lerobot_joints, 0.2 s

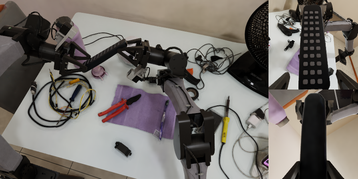R joints 24 145 118 72 -72 -109, 460 67 297, -17 96 23, -85 -26 46, 45. L joints 5 107 97 -62 73 44, 399 184 257, 17 -94 -30, -84 -30 46, 87. Camera 83 -87 772, 45 13 -89, 28 -96 0
{"right_j1.pos": 23.7, "right_j2.pos": 144.6, "right_j3.pos": 118.2, "right_j4.pos": 71.6, "right_j5.pos": -72.2, "right_j6.pos": -109.2, "right_grip.pos": 49, "left_j1.pos": 4.7, "left_j2.pos": 106.7, "left_j3.pos": 97.0, "left_j4.pos": -62.3, "left_j5.pos": 72.6, "left_j6.pos": 43.5, "left_grip.pos": 94}

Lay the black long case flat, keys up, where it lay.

{"right_j1.pos": 23.7, "right_j2.pos": 144.6, "right_j3.pos": 118.2, "right_j4.pos": 71.6, "right_j5.pos": -72.2, "right_j6.pos": -109.2, "right_grip.pos": 0, "left_j1.pos": 2.3, "left_j2.pos": 109.0, "left_j3.pos": 98.8, "left_j4.pos": -62.6, "left_j5.pos": 72.2, "left_j6.pos": 44.1, "left_grip.pos": 95}
